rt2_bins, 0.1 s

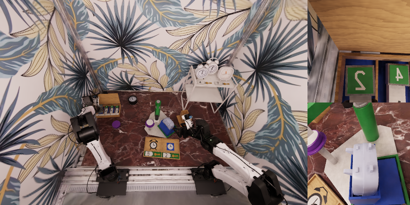R 267 -128 156, 59 63 -50, 55 -77 -32, 79. L 486 510 59, 60 10 -79, 13 -99 -3, 20. Camera -94 68 887, 62 -3 -79, -1 -100 3

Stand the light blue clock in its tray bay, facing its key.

0 128 128 128 128 128 128 30 128 128 128 128 128 128 238
